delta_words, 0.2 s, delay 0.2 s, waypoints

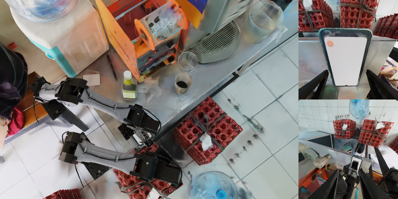R 50 1145 80, 26 93 28, -68 38 -63, 49. L -63 1328 228, -3 100 1, -80 -2 -61, 92. Camera 1358, 0 97 26, 100 0 0

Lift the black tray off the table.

R left 1 tipaway 0 close 1 L right 6 down 18 near 2 ccw 1 tipright 2
